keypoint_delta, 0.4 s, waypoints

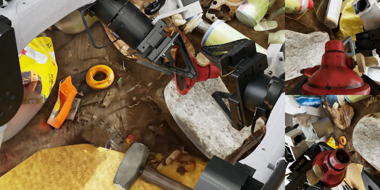R 57 589 355, -63 43 64, 21 90 -39, 91. L 3 601 373, 69 55 -47, 28 -80 -53, 85. Camera 781, -9 87 48, 99 10 0

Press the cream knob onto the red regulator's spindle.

R506513492494436488476462533 L470529499515468537552418467
